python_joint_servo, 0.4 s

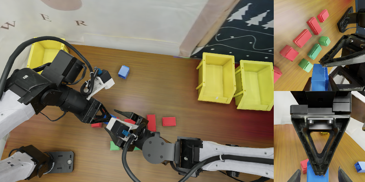R joints 82 79 27 33 24 -1, 121 60 154, 52 80 -30, 85 -50 15, 54. L joints -34 75 54 -58 45 -4, 133 81 159, -27 -66 -70, -45 -56 70, 22. Camera 49 -2 728, 27 -2 -96, -2 -100 1
right.servo_j([1.429, 1.376, 0.463, 0.580, 0.422, -0.017])
right.gripper.move(0.054)
left.servo_j([-0.590, 1.307, 0.942, -1.020, 0.785, -0.066])
left.gripper.move(0.022)

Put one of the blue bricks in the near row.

right.servo_j([1.426, 1.399, 0.468, 0.598, 0.416, -0.020])
right.gripper.move(0.001)
left.servo_j([-0.589, 1.308, 0.942, -1.021, 0.782, -0.065])
left.gripper.move(0.000)
